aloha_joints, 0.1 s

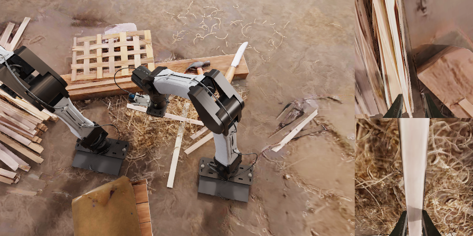R joints 59 109 72 -51 0 -29, 177 57 38, 2 3 -100, 100 -3 2, 21. L joints 68 96 71 -55 -1 0, 125 554 102, 4 16 -99, 93 -38 -2, 29. Camera -203 -81 872, 41 7 -91, 20 -98 2
[1.180, 1.682, 1.246, -0.962, -0.018, 0.003, 0.32, 1.026, 1.899, 1.255, -0.890, 0.000, -0.503, 0.22]

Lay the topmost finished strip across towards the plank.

[1.210, 1.716, 1.314, -0.953, -0.004, 0.016, 0.31, 1.036, 1.934, 1.218, -0.869, 0.001, -0.529, 0.00]
